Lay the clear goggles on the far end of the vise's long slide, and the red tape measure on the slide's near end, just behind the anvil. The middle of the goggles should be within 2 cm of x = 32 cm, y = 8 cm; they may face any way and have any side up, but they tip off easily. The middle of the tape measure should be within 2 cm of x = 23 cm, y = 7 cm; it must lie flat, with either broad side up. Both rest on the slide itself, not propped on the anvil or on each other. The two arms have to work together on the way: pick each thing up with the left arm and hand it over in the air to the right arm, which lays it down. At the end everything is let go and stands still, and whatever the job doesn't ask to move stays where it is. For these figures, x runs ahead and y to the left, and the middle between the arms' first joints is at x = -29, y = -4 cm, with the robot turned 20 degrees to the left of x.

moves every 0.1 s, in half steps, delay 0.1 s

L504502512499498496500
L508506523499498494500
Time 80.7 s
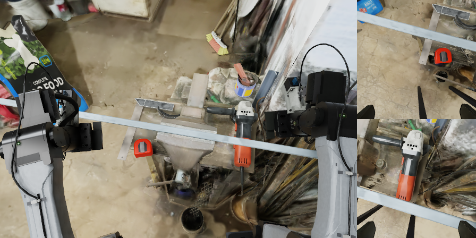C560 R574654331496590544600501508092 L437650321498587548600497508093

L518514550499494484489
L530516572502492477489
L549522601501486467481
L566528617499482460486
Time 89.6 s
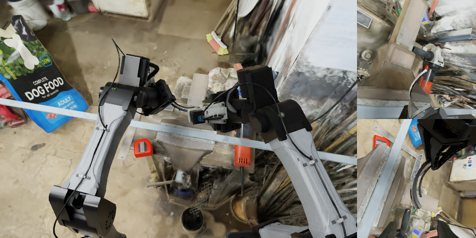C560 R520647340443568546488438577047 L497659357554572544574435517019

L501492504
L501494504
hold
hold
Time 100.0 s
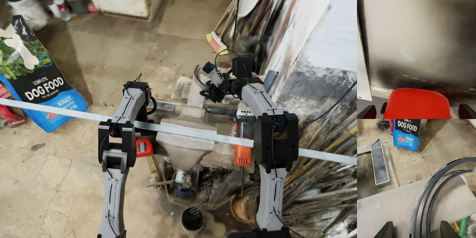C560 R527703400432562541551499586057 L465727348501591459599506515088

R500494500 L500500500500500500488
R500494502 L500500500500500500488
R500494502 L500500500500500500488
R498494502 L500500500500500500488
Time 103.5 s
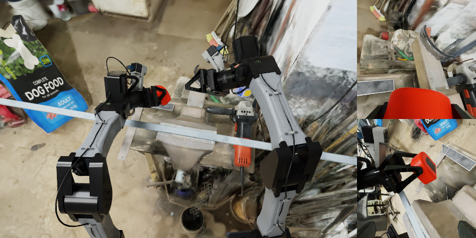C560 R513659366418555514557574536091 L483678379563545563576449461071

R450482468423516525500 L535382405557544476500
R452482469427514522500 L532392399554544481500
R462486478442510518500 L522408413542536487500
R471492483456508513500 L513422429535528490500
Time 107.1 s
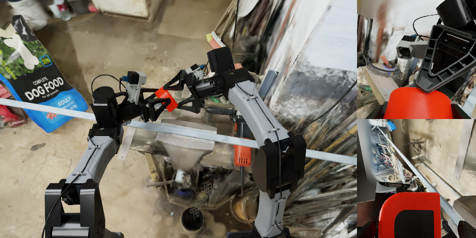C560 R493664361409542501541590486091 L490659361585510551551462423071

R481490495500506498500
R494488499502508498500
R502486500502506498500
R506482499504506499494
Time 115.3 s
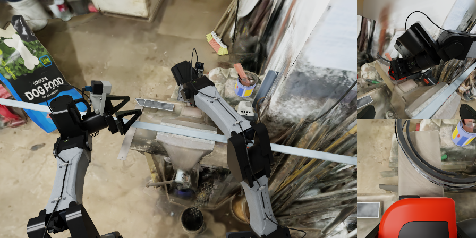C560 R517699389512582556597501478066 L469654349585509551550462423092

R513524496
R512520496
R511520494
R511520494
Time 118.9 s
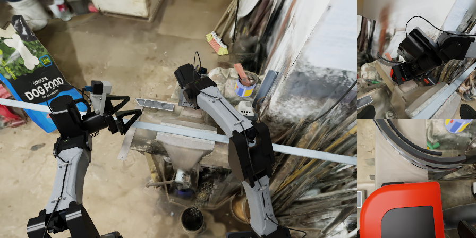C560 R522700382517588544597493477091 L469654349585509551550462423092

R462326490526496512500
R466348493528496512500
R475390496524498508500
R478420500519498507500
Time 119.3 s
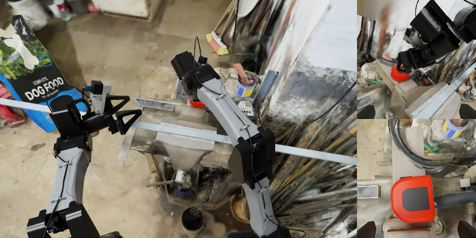C560 R520684380514587548597497477091 L469654349585509551550462423092

R478434500517496505500
R478438500517496505500
R478438502517496505500
R478438502517496505500
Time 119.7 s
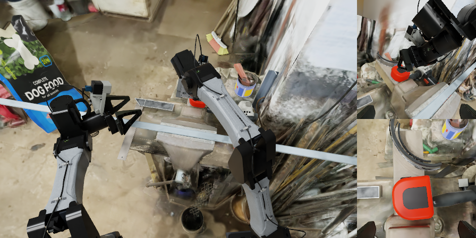C560 R520683380514586549597497476091 L469654349585509551550462423092

R482444499515496504500
R492460499511498502500
R500476500506500501500
R502490502
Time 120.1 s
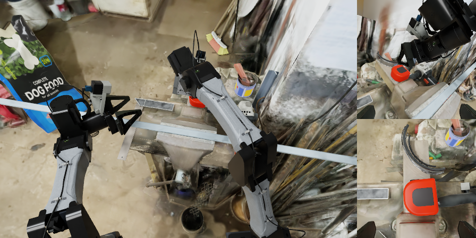C560 R517676380512583554597501478091 L469654349585509551550462423092

hold
hold
R500506500
R500506500
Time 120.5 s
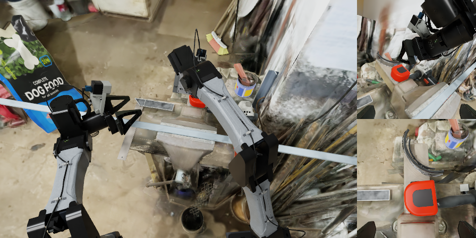C560 R517675380512583555597501478091 L469654349585509551550462423092

R500506500
R500506500
R500506500
R500506500
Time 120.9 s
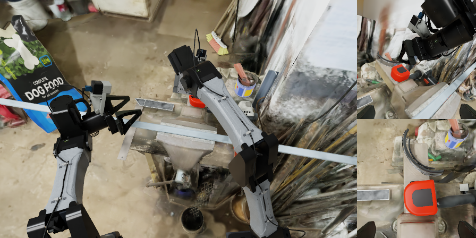C560 R517675380512583555597501478091 L469654349585509551550462423092

R500506500
R500506500
R500506500
R500506500
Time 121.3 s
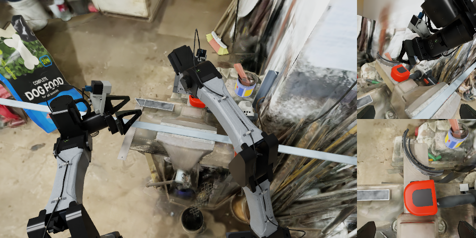C560 R517675380512583555597501478091 L469654349585509551550462423092

R500506500
R500506500
R500506500
R500506500
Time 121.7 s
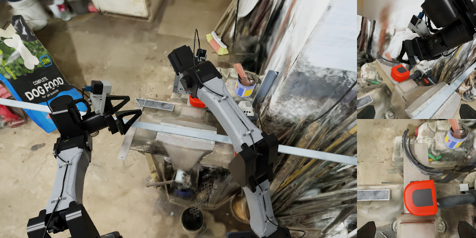C560 R517675380512583555597501478091 L469654349585509551550462423092

R500506500
R500506500
R500506500
R500506500
done
